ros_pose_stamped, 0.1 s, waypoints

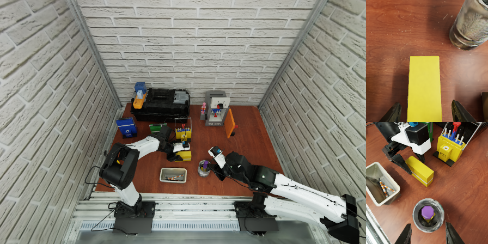R 176 -81 189, 55 54 -64, 71 -71 0, 39. L 279 76 69, 3 -64 -77, -100 -5 0, 58. Camera -117 68 885, 62 0 -78, 0 -100 1
right_pose: {position: {x: 0.1762, y: -0.0813, z: 0.1886}, orientation: {x: -0.836, y: -0.347, z: -0.394, w: 0.162}}
right_gripper: {position: 0.0385}
left_pose: {position: {x: 0.2790, y: 0.0761, z: 0.0686}, orientation: {x: 0.682, y: -0.647, z: 0.246, w: 0.236}}
left_gripper: {position: 0.0580}

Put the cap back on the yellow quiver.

right_pose: {position: {x: 0.1764, y: -0.0811, z: 0.1878}, orientation: {x: -0.835, y: -0.345, z: -0.396, w: 0.164}}
right_gripper: {position: 0.0383}
left_pose: {position: {x: 0.2813, y: 0.0640, z: 0.0532}, orientation: {x: 0.684, y: -0.644, z: 0.247, w: 0.236}}
left_gripper: {position: 0.0186}
